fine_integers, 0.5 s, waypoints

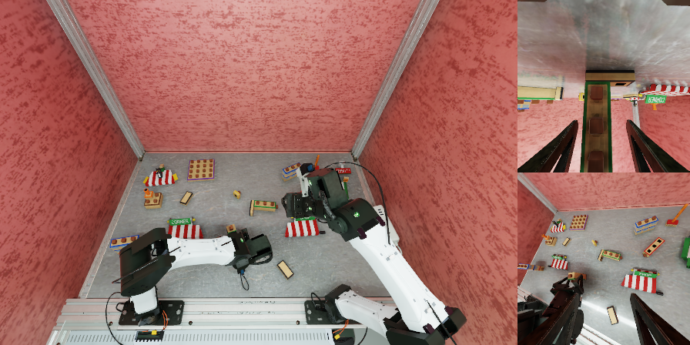R 257 -155 293, 61 37 -70, 27 -93 -25, 68. L 243 56 75, 72 27 -64, -34 94 0, 65. Camera -122 -36 893, 63 -1 -77, -1 -100 1
25749,-15471,29284,-26141,-2421,-9871,6837,24280,5622,7536,-3893,22343,1897,6549

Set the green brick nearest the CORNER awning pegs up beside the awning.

25745,-15469,29265,-26135,-2412,-9871,6910,24406,5280,6513,-3830,22359,1946,6526
